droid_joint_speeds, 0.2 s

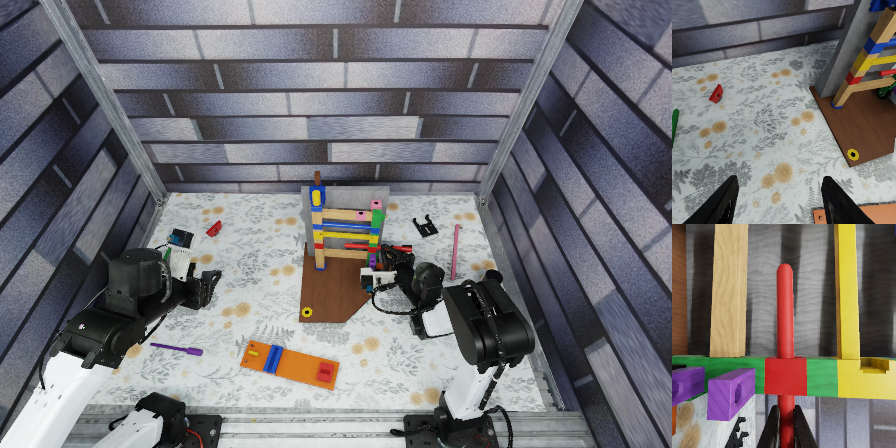R joints 10 101 25 70 -14 -90, 411 -186 127, 90 42 -9, 10 1 99, 11. L joints -17 46 55 -43 1 1, 258 226 262, 79 -25 -57, -30 -95 0, 60. Camera -122 -53 875, 64 0 -77, 0 -100 0

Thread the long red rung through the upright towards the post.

[0.03, 0.01, 0.01, 0.00, 0.03, 0.00, 1.00, 0.00, 0.00, 0.00, 0.00, 0.00, 0.00, 0.35]
